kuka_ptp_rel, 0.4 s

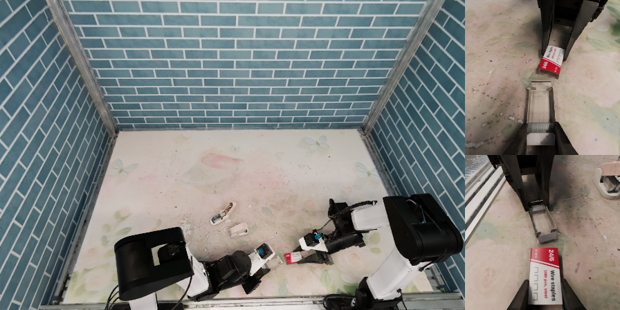R joints 4 97 28 -30 -58 -101, 159 -152 13, -15 83 -53, 99 17 -1, 31. L joints -71 100 19 47 -4 -7, 128 -34 16, 33 -76 -55, -90 -44 6, 27. Camera -142 87 880, 64 -3 -77, -3 -100 2

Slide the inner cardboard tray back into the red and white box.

R: GRIP(29.1)
L: PTP_REL {A1 0.27, A2 -0.52, A3 5.08, A4 -8.49, A5 1.43, A6 0.20}
L: GRIP(25.1)
